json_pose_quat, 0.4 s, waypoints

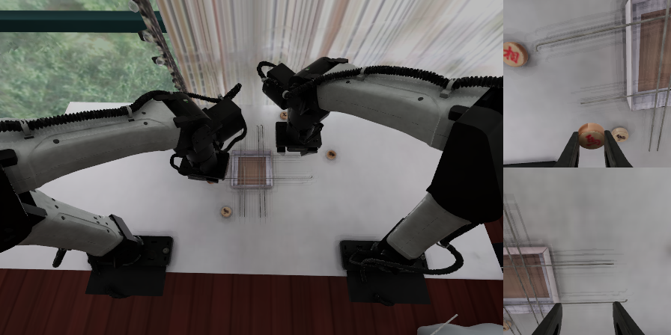R 249 -92 76, -2 0 -100, 1 -100 0, 48. L 176 118 68, -2 1 -100, -14 -99 -1, 23. Camera -38 2 614, 41 2 -91, 2 -100 -1
{"right": {"position": [0.249, -0.092, 0.076], "rotation": [0.002, -1.000, -0.004, 0.009], "gripper": 0.048}, "left": {"position": [0.176, 0.118, 0.068], "rotation": [0.006, -0.997, 0.071, 0.009], "gripper": 0.023}}

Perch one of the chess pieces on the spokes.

{"right": {"position": [0.263, -0.158, 0.084], "rotation": [0.002, -1.000, -0.018, 0.001]}, "left": {"position": [0.185, 0.080, 0.076], "rotation": [0.000, -1.000, 0.025, 0.001], "gripper": 0.017}}
